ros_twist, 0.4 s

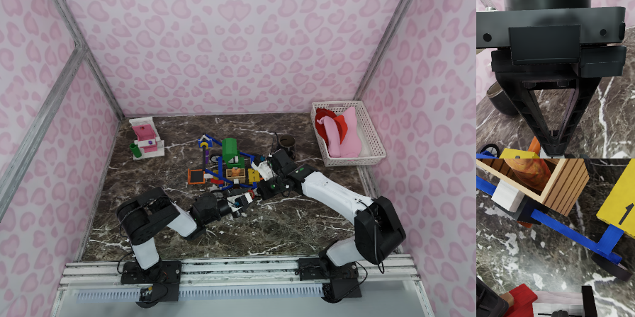R 254 -77 121, 22 49 -85, 53 -79 -31, 1. L 234 -43 134, 48 -87 -9, -81 -40 -43, 35. Camera -178 11 986, 55 -1 -83, -2 -100 0

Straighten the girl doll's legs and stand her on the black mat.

right_twist: {linear: {x: 0.004, y: 0.015, z: -0.016}, angular: {x: 0.00, y: 0.00, z: 0.00}}
right_gripper: {position: 0.001}
left_twist: {linear: {x: 0.000, y: 0.000, z: 0.001}, angular: {x: 0.00, y: 0.00, z: 0.00}}
left_gripper: {position: 0.000}
